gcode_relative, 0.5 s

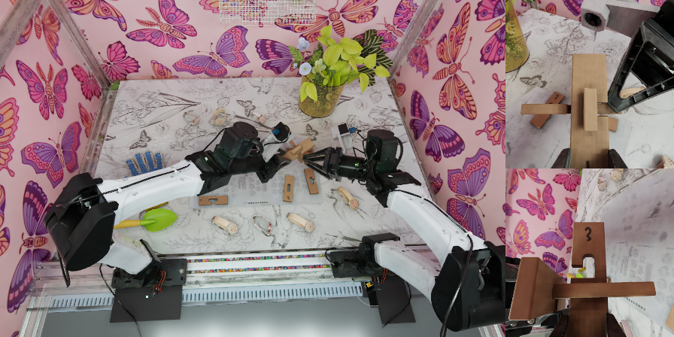R 247 -143 175, 40 86 -32, 14 -40 -91, 27. L 248 -76 193, 34 -82 -46, -91 -40 5, 27. Camera -130 30 825, 48 -3 -88, -4 -100 1

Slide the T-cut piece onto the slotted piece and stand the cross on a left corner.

T1 G91 G1 X1.2 Y-0.4 Z-0.3 A0.3 B-0.2 C0.3 S15.3
T2 G91 G1 X1.6 Y-2.1 Z-5.3 A-0.2 B0.5 C-0.3 S15.4
